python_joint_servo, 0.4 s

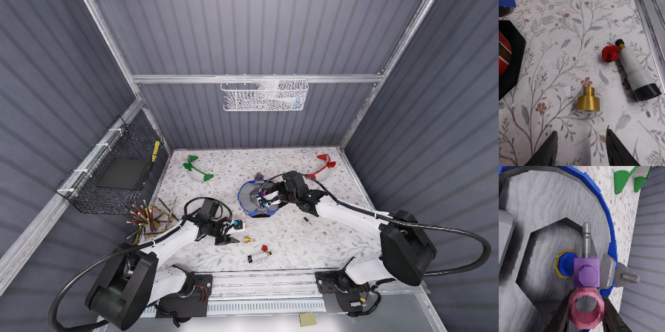R joints 35 89 54 -7 -9 -79, 335 -36 123, 51 56 -65, 67 22 71, 31. L joints -22 75 29 -24 44 60, 171 110 45, -3 -73 -69, -100 1 3, 43. Camera -59 56 792, 64 -1 -77, -2 -100 -1
right.servo_j([0.606, 1.554, 0.937, -0.118, -0.159, -1.372])
right.gripper.move(0.031)
left.servo_j([-0.389, 1.310, 0.498, -0.415, 0.768, 1.042])
left.gripper.move(0.043)

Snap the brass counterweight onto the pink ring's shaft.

right.gripper.move(0.017)
left.servo_j([-0.402, 1.296, 0.495, -0.415, 0.827, 1.082])
